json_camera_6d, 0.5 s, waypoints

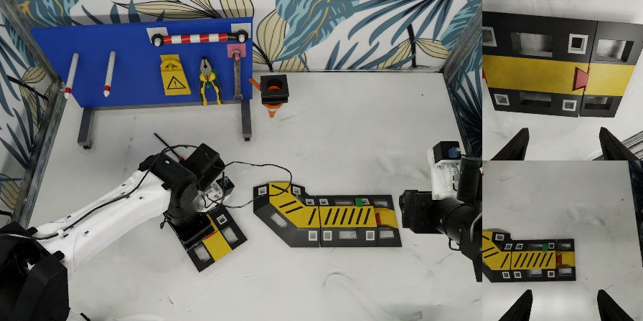R 330 76 680, 3 -12 99, 100 1 -3, 63. L -114 142 801, -1 46 89, 62 70 -36, 69. Camera 861, -2 -48 -88
{"right": {"position": [0.330, 0.076, 0.680], "rotation": [0.002, -0.993, -0.121, 1.000, 0.006, -0.028], "gripper": 0.063}, "left": {"position": [-0.114, 0.142, 0.801], "rotation": [0.786, -0.544, 0.294, 0.618, 0.701, -0.356], "gripper": 0.069}}

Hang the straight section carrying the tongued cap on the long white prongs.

{"right": {"position": [0.330, 0.075, 0.680], "rotation": [0.002, -0.993, -0.122, 1.000, 0.006, -0.028], "gripper": 0.063}, "left": {"position": [-0.112, 0.155, 0.813], "rotation": [0.839, -0.491, 0.233, 0.544, 0.763, -0.350], "gripper": 0.070}}
